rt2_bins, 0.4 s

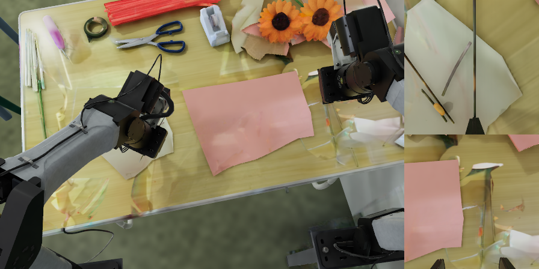R 309 -280 155, 37 -5 -93, 1 -100 6, 47. L 283 122 44, 17 -11 -98, -55 -84 -1, 0. Camera -25 22 852, 36 -3 -93, -13 -99 -2

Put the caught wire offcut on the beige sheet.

0 123 126 136 128 128 128 121 129 129 122 127 127 129 255
